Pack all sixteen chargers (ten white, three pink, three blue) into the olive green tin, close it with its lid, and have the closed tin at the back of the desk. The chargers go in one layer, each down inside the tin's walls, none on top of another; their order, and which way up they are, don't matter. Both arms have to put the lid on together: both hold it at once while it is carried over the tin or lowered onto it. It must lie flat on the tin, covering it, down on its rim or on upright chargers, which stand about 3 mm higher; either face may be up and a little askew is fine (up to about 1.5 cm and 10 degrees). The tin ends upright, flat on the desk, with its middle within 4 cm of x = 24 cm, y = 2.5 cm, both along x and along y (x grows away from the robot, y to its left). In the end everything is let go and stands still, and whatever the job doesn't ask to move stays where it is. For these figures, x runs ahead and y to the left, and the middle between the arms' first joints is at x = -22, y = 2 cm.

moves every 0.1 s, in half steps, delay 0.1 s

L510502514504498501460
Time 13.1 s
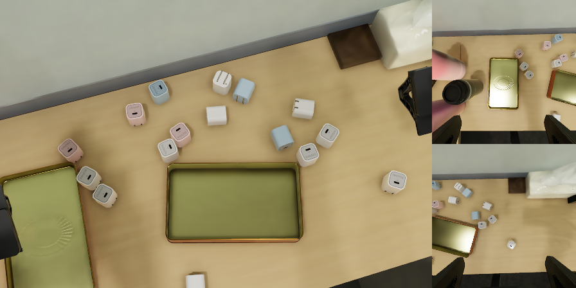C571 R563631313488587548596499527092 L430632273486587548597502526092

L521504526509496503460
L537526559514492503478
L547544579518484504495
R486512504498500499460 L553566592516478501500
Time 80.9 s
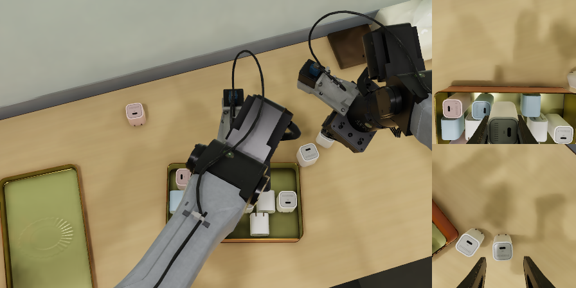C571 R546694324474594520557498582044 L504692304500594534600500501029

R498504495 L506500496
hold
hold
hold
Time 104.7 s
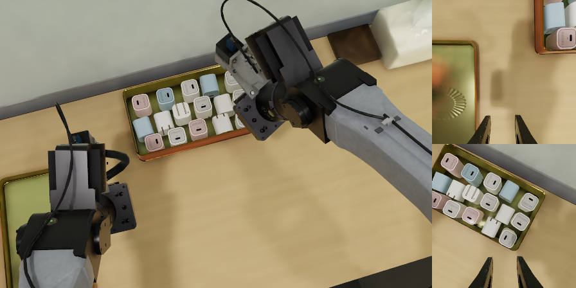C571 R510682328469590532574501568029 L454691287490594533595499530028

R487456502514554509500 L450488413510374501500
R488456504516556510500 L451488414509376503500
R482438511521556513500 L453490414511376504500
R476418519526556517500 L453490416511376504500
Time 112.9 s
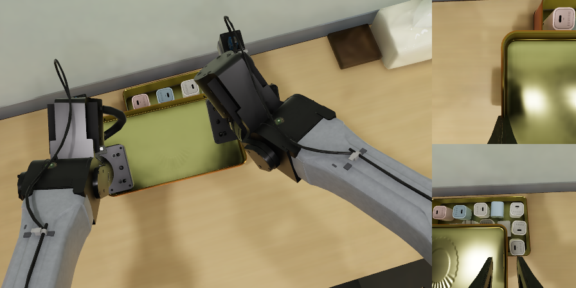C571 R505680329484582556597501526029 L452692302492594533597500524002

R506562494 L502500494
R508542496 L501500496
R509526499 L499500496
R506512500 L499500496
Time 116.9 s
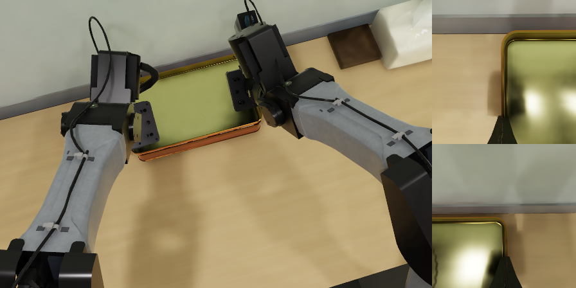C571 R512698349484582555596500528002 L460699322491594533596500527002

R499506496
R499506496
R499506496
R499506496
R499506496
R499506496
R499506496
R499506496
R493488508503500503522 L501502498498500499522
R486470523509500505522 L500502494497500501523
R487470521507500504515 L499498496497502501514
R487462521509500505500 L500498494
R487436519511500506500 L501458509506504500500
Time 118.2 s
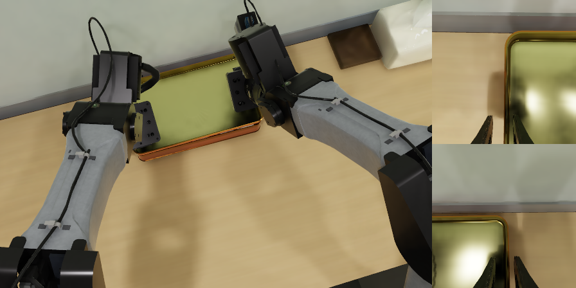C571 R512699349484582555596500528023 L460700322490594532596500529024

R488412517512500508500 L501420522515504501500
R488388517514500509500 L500396523515504501500
R487364521518500510500 L497380522517502500500
R502370505518500510510 L488402485513502500509
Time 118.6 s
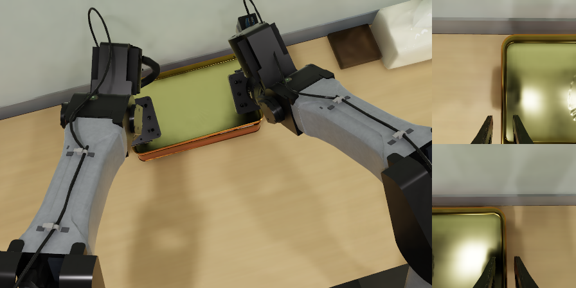C571 R514698346487586550596498528023 L461695322491595530596500529024

R520382490518500510510 L481426451508502501509
R553378461518500510524 L463418409508502503524
R577378436514498509520 L450410379505504504520
R564392448514496509517 L450420400506504502517
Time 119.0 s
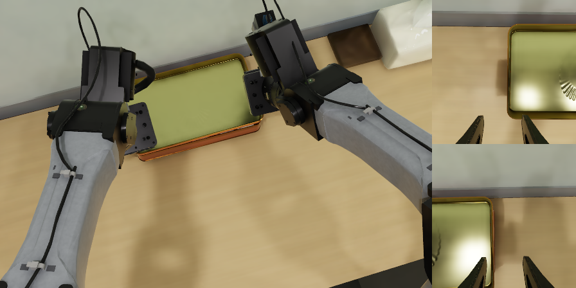C571 R522689340489586550597498526047 L460687313492595530596499529047

R538408471516494510509 L456436432508506503508
R508436488512492508500 L473468461503508503500
R496456494509492505500 L484486473501508504500
R489452502512492508500 L489484483503508503500
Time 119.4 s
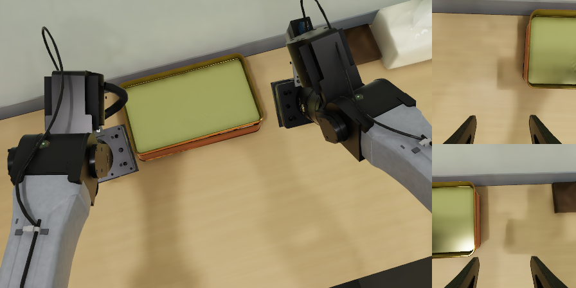C571 R531682334489585551597497525059 L454680304491595531595499530059

R487450506512494508500 L488480485503506503500
R487450506512494508500 L487478487505506504500
R487448508514496509500 L487478489505506504500
R489450509512496508500 L489480490505504504500
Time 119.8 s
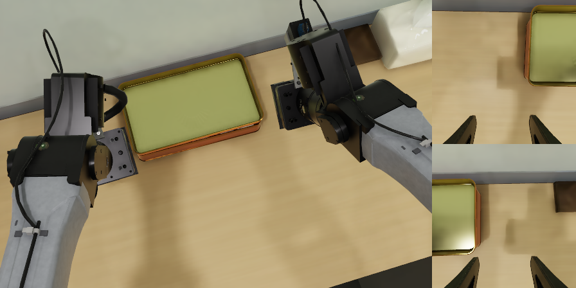C571 R531682334488585551596498526059 L454680303491595530596500529059

R491462508511498506500 L494486494
R491476508507498504500 L497496497
R493484508
R493486508
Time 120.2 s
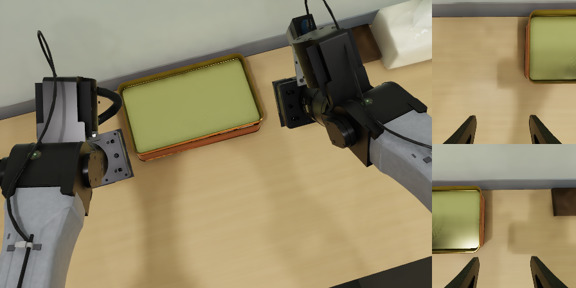C571 R530678334485583553596499528059 L453677302491594533596500527059

R496488507
R497494503
hold
hold
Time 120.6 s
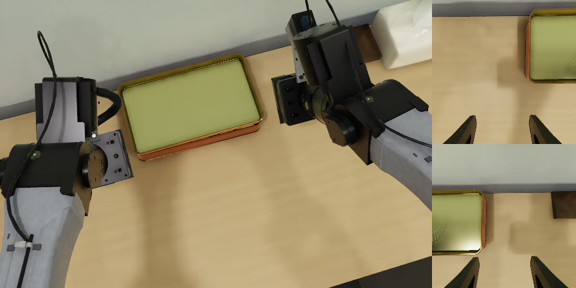C571 R530677334485583554596500528059 L453677302491594533596500527059

hold
hold
hold
hold
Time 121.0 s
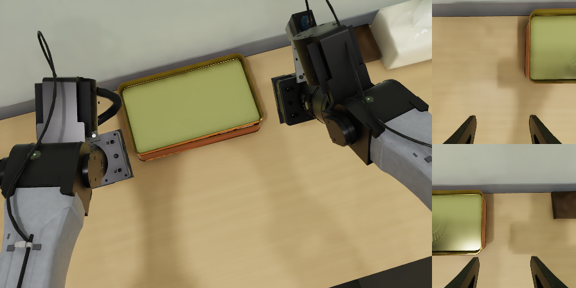C571 R530677334485582554596500528059 L453677302491594533596500527059

hold
hold
hold
hold
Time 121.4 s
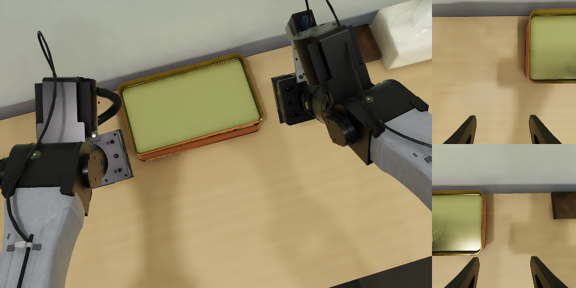C571 R530677334485582555596500528059 L453677302491594533596500527059

hold
hold
hold
hold
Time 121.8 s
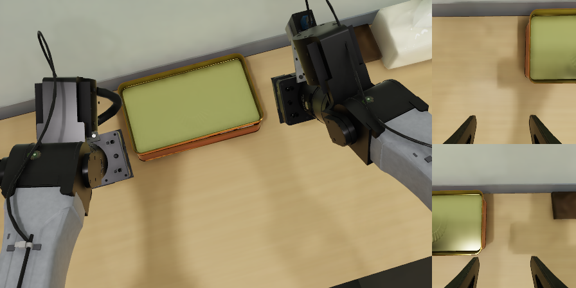C571 R530677335485582555596500528059 L453677302491594533596500527059

done
